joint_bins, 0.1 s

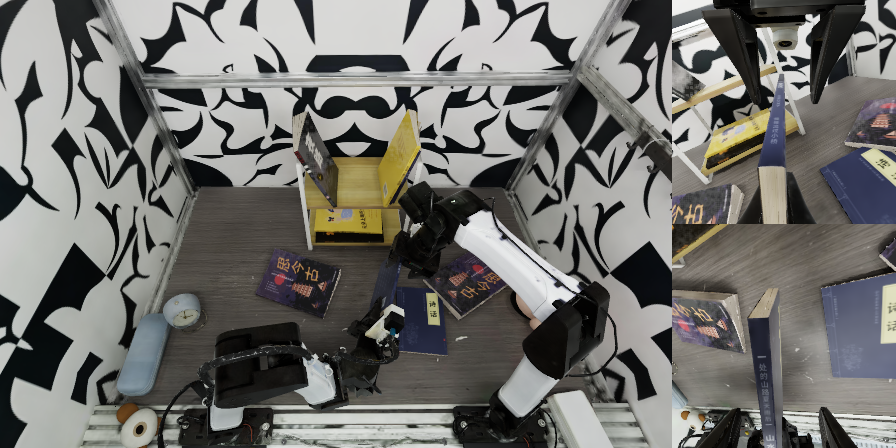R joints 31 99 97 -76 -12 52, 292 -89 201, 6 29 -95, -32 -90 -29, 53. L joints -78 108 34 77 -58 23, 223 -44 159, 94 -33 2, -30 -89 -35, 7. Camera -120 67 891, 62 -1 -78, -1 -100 0

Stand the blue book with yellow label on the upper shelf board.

128 128 127 129 128 128 151 128 128 128 128 128 128 0
